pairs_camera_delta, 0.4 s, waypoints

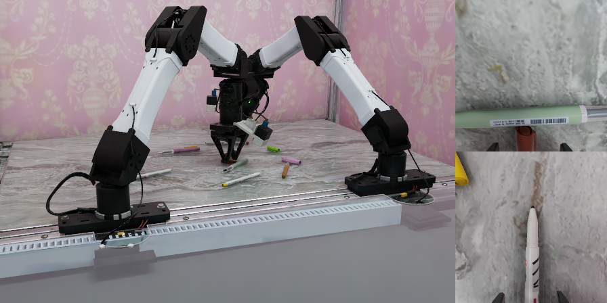R 3 -44 1502, -48 85 22, 1 -25 97, 32. L 7 12 1299, -1 97 23, -54 19 -82, 39. Camera 376, 0 -96 -26

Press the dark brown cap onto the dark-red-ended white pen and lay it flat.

R: position x=-4 y=+24 z=+6 rotation rx=-0.3 ry=+0.4 rz=-0.3 grip=-1 | L: position x=+1 y=+22 z=+10 rotation rx=+0.7 ry=-0.1 rz=+0.4 grip=-1
